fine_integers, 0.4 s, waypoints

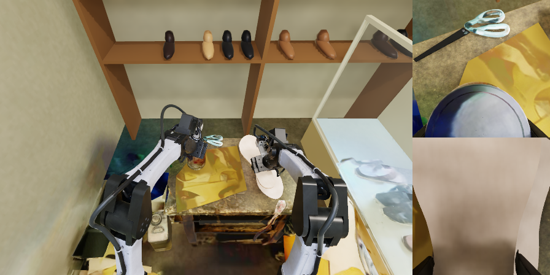R 445 -234 83, 40 9 -91, 23 -97 0, 74. L 489 54 154, 54 -20 -82, -36 -93 -1, 76. Camera -45 5 823, 66 0 -75, 0 -100 0
44523,-23416,8315,-30081,-3509,-6426,7428,48856,5440,15438,28553,-5301,9081,7580

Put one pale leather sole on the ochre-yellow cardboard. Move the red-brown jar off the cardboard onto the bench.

43293,-14908,7718,-30783,637,-6507,3409,55666,11602,14294,29228,-3356,9150,3475
